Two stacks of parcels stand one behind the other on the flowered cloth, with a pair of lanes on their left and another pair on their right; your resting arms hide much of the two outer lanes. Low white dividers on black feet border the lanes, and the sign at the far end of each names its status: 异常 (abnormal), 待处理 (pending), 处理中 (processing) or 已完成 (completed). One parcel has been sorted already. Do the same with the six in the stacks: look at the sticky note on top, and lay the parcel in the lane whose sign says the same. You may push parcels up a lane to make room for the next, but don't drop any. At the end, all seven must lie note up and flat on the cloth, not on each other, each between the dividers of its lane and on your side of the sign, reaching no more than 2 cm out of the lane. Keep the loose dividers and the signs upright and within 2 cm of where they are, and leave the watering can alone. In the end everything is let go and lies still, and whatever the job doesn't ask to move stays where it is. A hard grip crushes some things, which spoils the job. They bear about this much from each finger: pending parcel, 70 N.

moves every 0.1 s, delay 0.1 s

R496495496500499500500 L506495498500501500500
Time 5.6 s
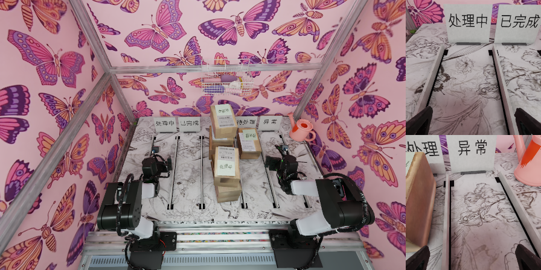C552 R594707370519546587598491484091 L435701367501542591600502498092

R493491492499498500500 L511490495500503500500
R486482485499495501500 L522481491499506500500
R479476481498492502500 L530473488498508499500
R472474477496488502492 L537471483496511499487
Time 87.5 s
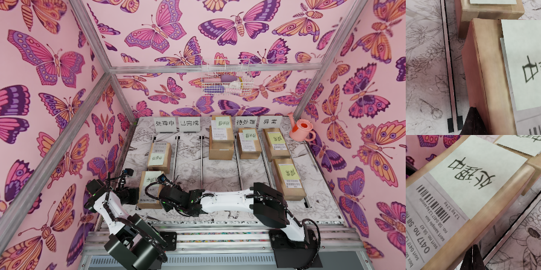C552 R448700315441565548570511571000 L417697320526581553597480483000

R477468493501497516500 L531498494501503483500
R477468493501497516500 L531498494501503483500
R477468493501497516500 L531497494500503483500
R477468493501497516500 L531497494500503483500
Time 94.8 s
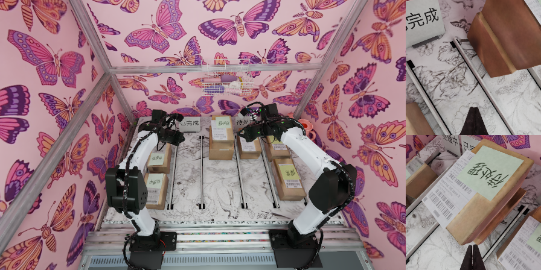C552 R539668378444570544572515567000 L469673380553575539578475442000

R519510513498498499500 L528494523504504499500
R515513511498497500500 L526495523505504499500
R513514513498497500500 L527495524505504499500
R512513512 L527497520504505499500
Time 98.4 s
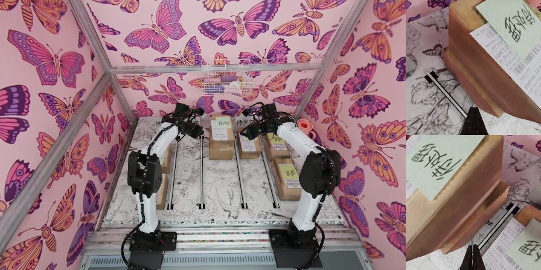C552 R545681389444573539571518568000 L493676392560572535569476431000

R489499502497501497500 L506512512489477506500
R487500500497501497500 L503514510488475506500
R487501500496502496500 L502515509487474507500
R489502500496503496500 L500515507487474507500
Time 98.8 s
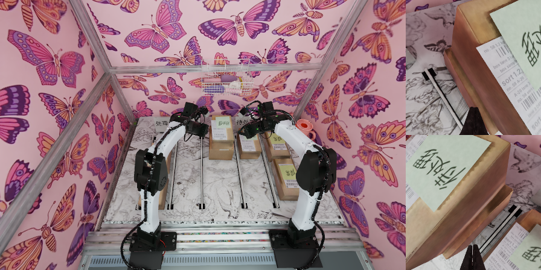C552 R542681390444574537571519568000 L498678395551577538580473447000

R490502500496503496500 L500513506487475506500
R490502500496503496500 L499512503488478506500
R491501500497503497500 L498511501489479506500
R491501500497503497500 L498510499490482506500
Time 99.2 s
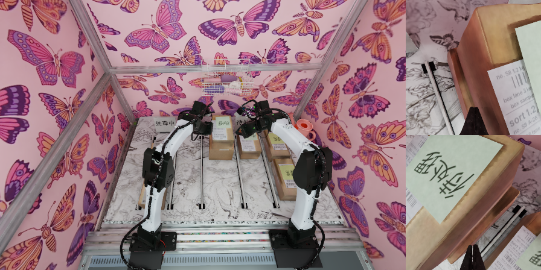C552 R539681390446577535571519567000 L501681397541582540590471466000

R491501499497503497500 L498510498491484506500
R491501500498503497500 L498509498492487506500
R490501500499502497500 L498509497493490505500
R490501500499502498500 L500508496495493504500
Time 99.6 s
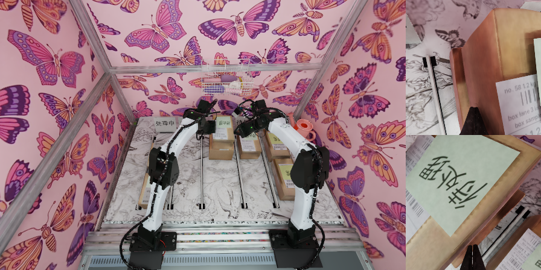C552 R537681390447578534572520567000 L503681398535585539593472478000

R490500501 L501508495496495504500
R486498500500501500500 L508505494497498502500
R482496499501499501500 L515504493498501500500
R475492497502496504500 L524501490498505496500
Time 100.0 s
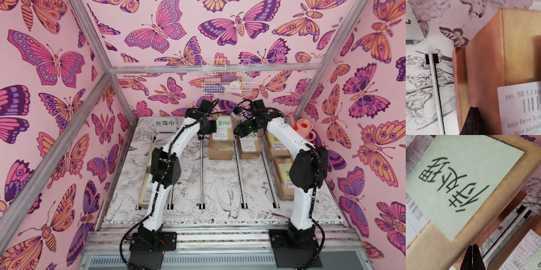C552 R536681390449579534573519566000 L504682398531587539595473484000

R468488495503493507500 L532499488498507493500
R467487495503493508500 L535497487499508492500
R466485494504492509500 L537496487499509491500
R466481492504492510500 L536491484499509490500
R466476489504491510500 L536485482499509490500
R467468485505492510500 L535476479500509490500
R467460481505492510500 L534467475501509490500
R468453478505492510500 L534458472501509489500
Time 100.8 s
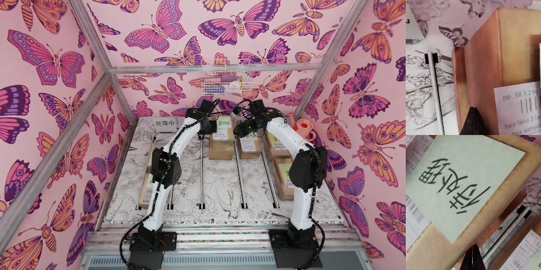C552 R535681390449579534573519565000 L504682398531587539595474484000

R468448475506491510500 L533450470502509489500
R467451478507491511500 L533452474503508489500
R467456483508491511500 L532456479504508488500
R467463486507492510500 L532463483504508488500
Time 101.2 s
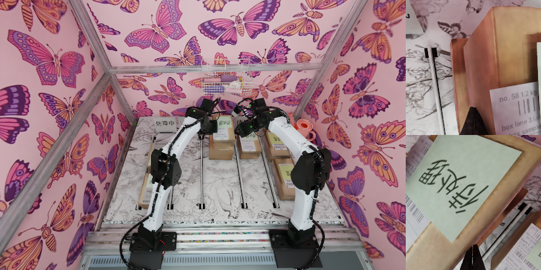C552 R536677387449579533573520565000 L504678394530588537595474484000

R466468487506492510500 L532468484504508489500
R467469487506492510500 L532469485504508489500
R467469488506491510500 L532469485504509489500
R467469488506491510500 L532469485504509489500
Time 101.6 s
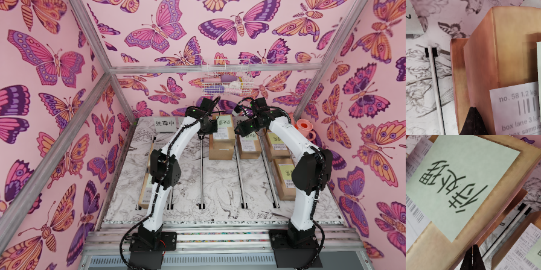C552 R536675387448579534573520565000 L504677394531588537595473485000

R467469488506491510500 L532469485504509489500
R474472484505492509500 L536468481504508489500
R480473480504492509500 L539466478504508490500
R490471472503492508500 L545466469504507491500
R499469465503492507500 L550465463504506492500
R504468460503492507500 L554463458504505493500
R506468458502492506500 L554463456504504493500
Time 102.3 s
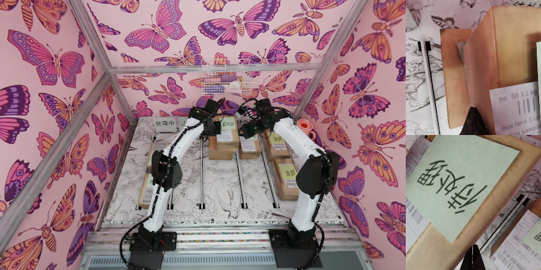C552 R540674382450580533574520564000 L508676390530588536595474485000

R501472463502492507500 L548466460503504493500
R501475463501492507500 L547467461504503492500
R503478462501491507500 L548468461504503492500
R507479460501492506500 L551467460505502491500
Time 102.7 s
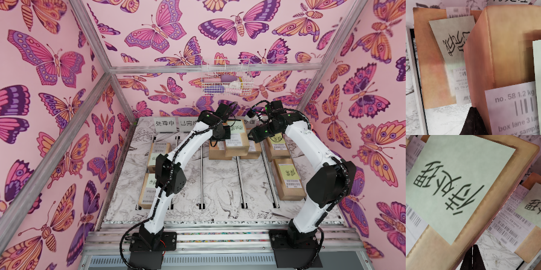C552 R549671373453582532576519562000 L518673380529589536596475485000

R500479466501492507500 L544468467505503491500
R500481466501492507500 L544469468505503490500
R501483465501491508500 L546470469505502490500
R507486460500492507500 L552471465505502489500
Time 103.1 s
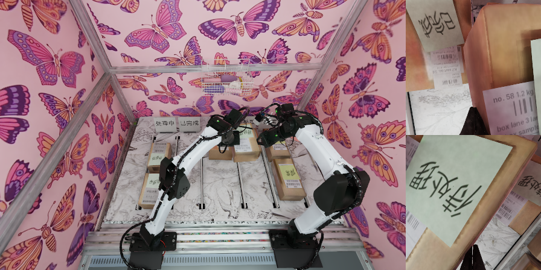C552 R559669364456585530577519561000 L528672370528589536596476486000

R500486467500492508500 L546472472505503489500
R500491467499492507500 L546483473504503490500
R500497466498492507500 L547493474503502490500
R502500464497493507500 L549497473503502490500
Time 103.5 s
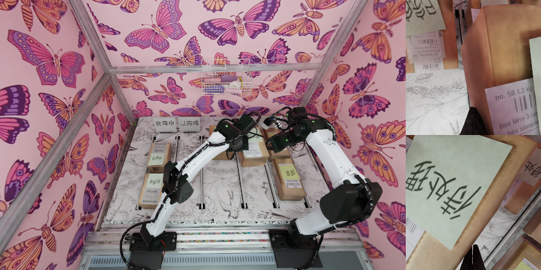C552 R566668357457586529577518561000 L535669363528588538596476485000

R502501465497494507500 L550499474504503489500
R499502467498493507500 L549500478505502488500
R498508469499494506500 L547500479505502487500
R498513470500494506500 L545495478506501485500
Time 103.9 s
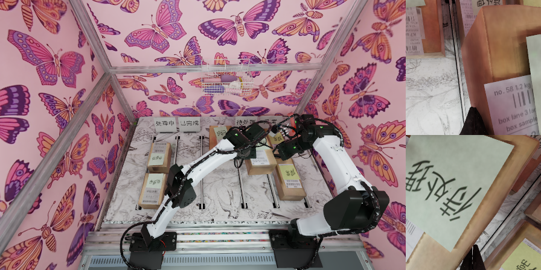C552 R574671349459588525578519560000 L542672355528589537596476486000

R496520472500494505500 L542500480507501485500
R494525475500494504500 L540502482508501484500
R490518482501495505500 L536494489508501483500
R488518487502495504500 L534493495508501483500
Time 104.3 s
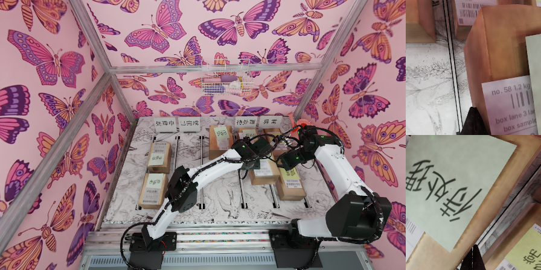C552 R578681341461590520578521559000 L547683347526590536596478486000

R487516491503496505500 L533490499509501482500
R485517490502496505500 L531490499509501482500
R485515490502496505500 L531487498509502483500
R485509492502496505500 L531480501509501483500
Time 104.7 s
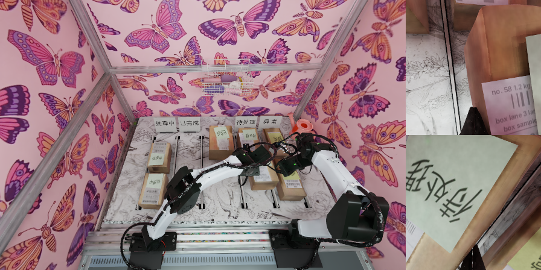C552 R579690338463591519578520559000 L548692344526590536596477486000

R484505493502496505500 L530476502509501483500
R483503494502496505500 L530475503508501483500
R483504493501496506500 L529475502508502483500
R482503492500496506500 L529474501508502484500
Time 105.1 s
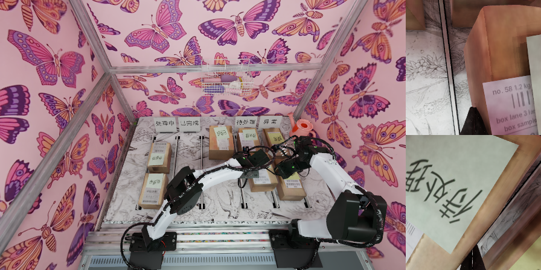C552 R580695338464591519579519559000 L548697344527589537596476486000

R482503492500496506500 L529474501508502484500
R481503491499496506500 L528473500507502485500
R481504491499496507500 L528474500507502485500
R481502491499496507500 L528472500507502485500
